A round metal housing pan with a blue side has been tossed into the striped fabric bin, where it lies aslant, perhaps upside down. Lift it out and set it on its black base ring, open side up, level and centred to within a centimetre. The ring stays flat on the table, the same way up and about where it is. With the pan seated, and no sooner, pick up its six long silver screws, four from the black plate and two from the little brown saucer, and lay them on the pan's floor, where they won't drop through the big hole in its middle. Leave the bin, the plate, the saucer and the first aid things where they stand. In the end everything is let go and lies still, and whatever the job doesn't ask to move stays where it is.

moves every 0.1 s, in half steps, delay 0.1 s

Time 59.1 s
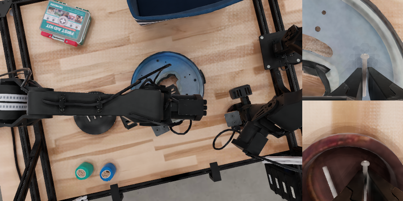C587 R577673247498600499472501596003 L502658253502600500410502456003

R503504503 L504520501
R503504503 L503506500
R503504503
R503504503
R503504503
R503504503
R503504503
R503504503
R501502501 L500500500500500500514
R500500500 L500500500500500500508
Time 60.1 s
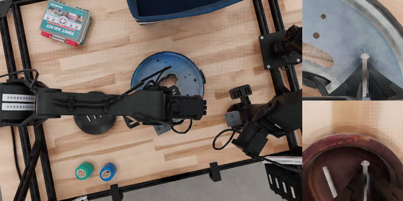C587 R577673247498600499472501596003 L503662253502600500410502456004

R497476500 L493476499500500500505
R496450504 L487452499
R489410506 L456430497
R486386509499502501498 L428422493500504500500
R454394523499524501498 L396452489500508500500
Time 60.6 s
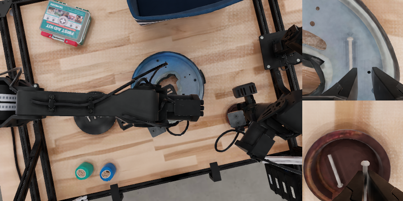C587 R576660248499600499472500596003 L497651253502600500410502456011

R427416541500544500498 L381484488500508500500
R397454552499562499498 L372504488501508501500
R386482558499570499498 L372502488501510501500
R382500563500574500498 L385518489500508500500
R383502558500574500498 L398534490500506500500
